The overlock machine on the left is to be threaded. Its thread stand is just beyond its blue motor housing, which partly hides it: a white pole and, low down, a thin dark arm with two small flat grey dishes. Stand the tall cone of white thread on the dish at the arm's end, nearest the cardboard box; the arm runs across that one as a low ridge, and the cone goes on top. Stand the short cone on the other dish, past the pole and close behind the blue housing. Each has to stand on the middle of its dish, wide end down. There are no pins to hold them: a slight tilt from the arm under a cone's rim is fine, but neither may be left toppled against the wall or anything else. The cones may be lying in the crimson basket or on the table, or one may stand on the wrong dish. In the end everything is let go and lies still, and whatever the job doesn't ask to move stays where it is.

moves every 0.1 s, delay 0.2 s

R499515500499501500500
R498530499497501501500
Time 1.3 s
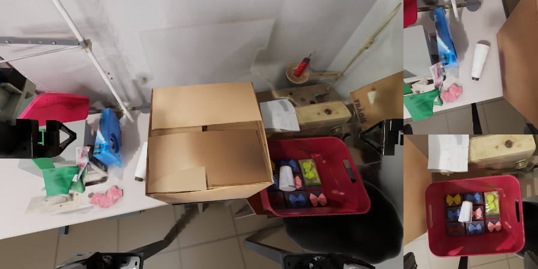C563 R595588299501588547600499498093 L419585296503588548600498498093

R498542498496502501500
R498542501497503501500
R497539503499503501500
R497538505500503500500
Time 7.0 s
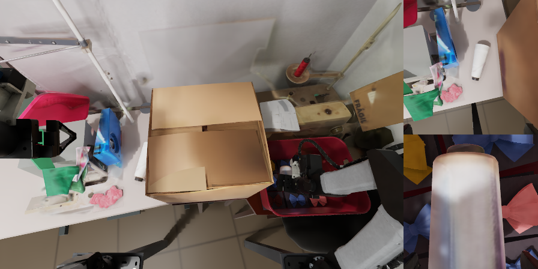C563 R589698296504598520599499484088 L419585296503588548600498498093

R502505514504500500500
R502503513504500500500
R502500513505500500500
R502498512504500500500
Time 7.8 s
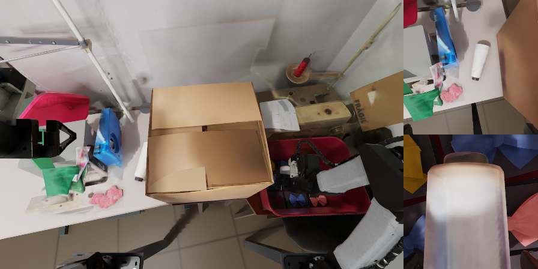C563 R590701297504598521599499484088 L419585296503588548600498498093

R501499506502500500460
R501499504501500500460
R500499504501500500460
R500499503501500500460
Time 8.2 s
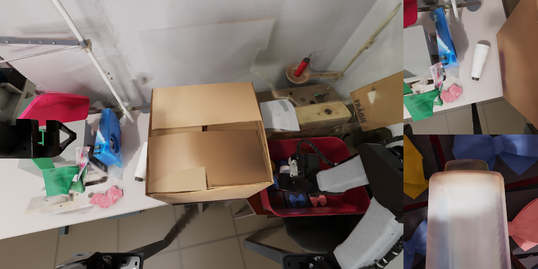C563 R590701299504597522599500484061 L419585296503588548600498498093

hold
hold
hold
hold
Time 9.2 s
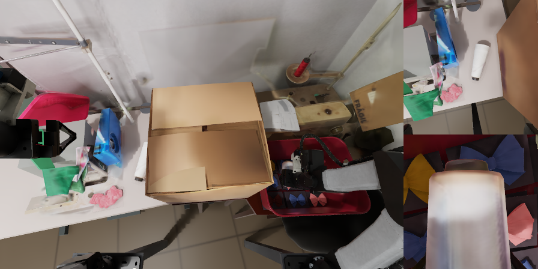C563 R590690303504596527599500484061 L419585296503588548600498498093

R499459490497498501490
R500465497
R501464499501497502490
R501464496501496504490
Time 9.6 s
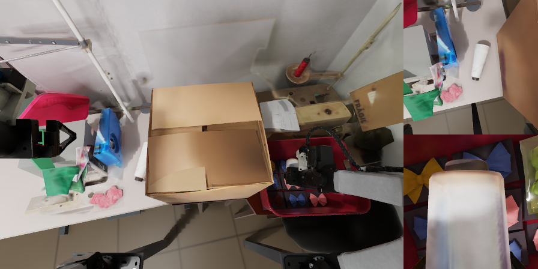C563 R590681301504596526599500484061 L419585296503588548600498498093

R500456495502494505490
R499463499503495504490
R497462501504493504490
R497462498504491506490
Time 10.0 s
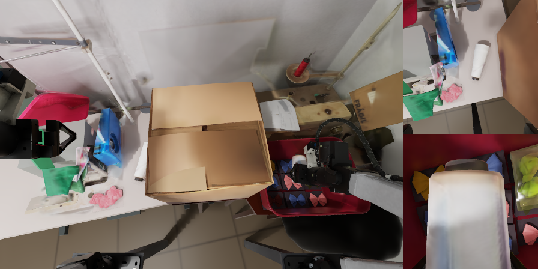C563 R591670301501596529599503486061 L419585296503588548600498498093

R497454497506489507490
R497461501506491506490
R493460502507489506490
R490460500506488507490
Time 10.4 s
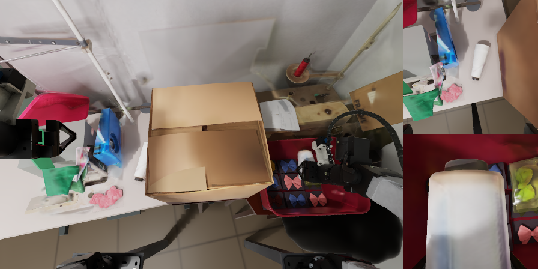C563 R592659301496594534599508491061 L419585296503588548600498498093

R490453500508487509490
R492460502508490507490
R488459503509488507490
R484459501508487509490
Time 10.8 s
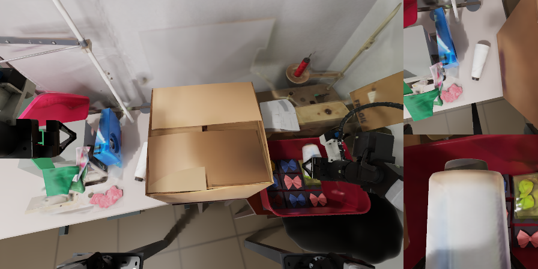C563 R591646302487590541599514501061 L419585296503588548600498498093

R483453502510486510490
R480447505513485510490
R475446505513483511490
R474452503512484510490
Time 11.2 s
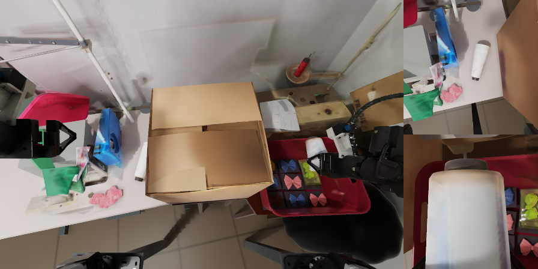C563 R588636304477586545597520512061 L419585296503588548600498498093

R471454504512483511490
R468454503512483511490
R470457503512484511490
R466456505513484511490
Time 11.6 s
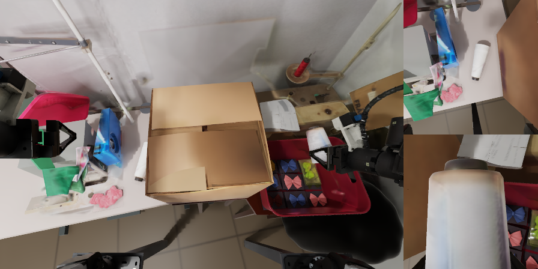C563 R583626305465580548594525525061 L419585296503588548600498498093

R460458505513482511490
R461461505512483511490
R459461506513483511490
R458463507513483512490
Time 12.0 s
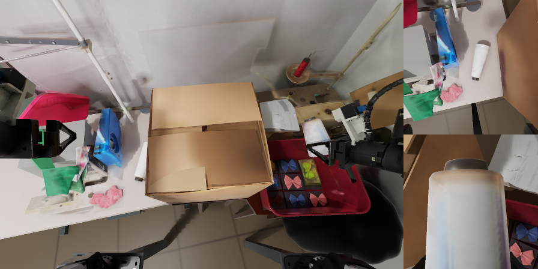C563 R574615308451571550586530541061 L419585296503588548600498498093

R460466508512484511490
R458466511513484511490
R456466512514485511490
R455467512513485511490
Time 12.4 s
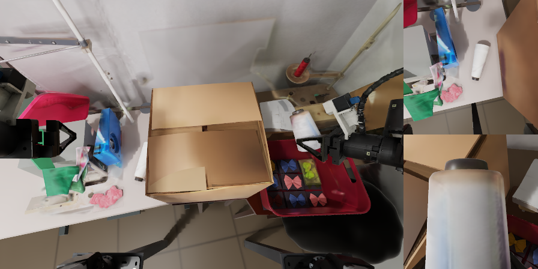C563 R563608309439564548577532555061 L419585296503588548600498498093

R454468512513485512490
R454469514513485512490
R452469513514485512490
R450470513514485512490
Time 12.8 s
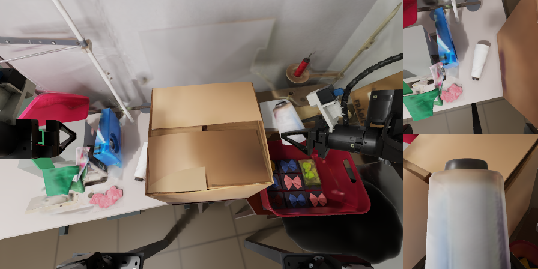C563 R551605312430556544567533566061 L419585296503588548600498498093

R450469513515486512490
R450470514514486512490
R465472511512490510490
R464473511512490509490 L511496506501503496494
